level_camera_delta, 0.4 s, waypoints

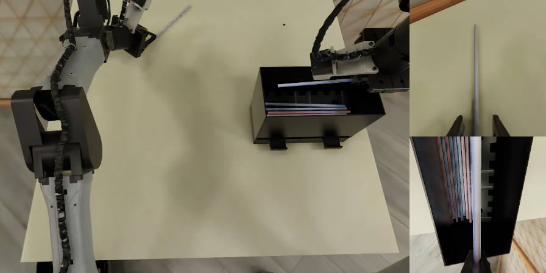R 286 438 295, 1 98 20, -3 -20 98, 6. L -141 616 553, 50 59 63, 79 -1 -62, 30. Camera 654, 2 92 38, 100 -2 0

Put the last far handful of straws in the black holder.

R500500500500500500497 L511507513501498500501
